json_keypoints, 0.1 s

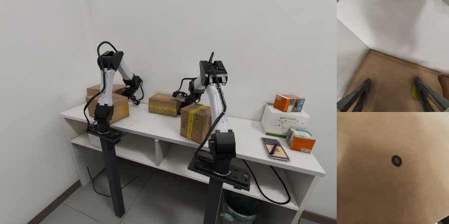R 432 39 43, 24 64 -73, 92 9 38, 92. L 379 515 60, 14 77 -62, -94 -9 -33, 92. Camera -501 -345 451, 81 42 -40, 46 -89 0
{"right": {"points": [403.9, -38.0, 130.7, 380.7, 33.8, 21.9, 483.8, 43.8, 64.0]}, "left": {"points": [361.5, 422.5, 135.2, 326.3, 509.6, 41.9, 431.1, 520.0, 78.9]}}

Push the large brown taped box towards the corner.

{"right": {"points": [402.3, -0.7, 134.9, 381.9, 73.1, 26.9, 484.2, 81.6, 71.3]}, "left": {"points": [356.5, 459.9, 142.8, 319.1, 551.8, 55.1, 425.3, 559.7, 89.4]}}
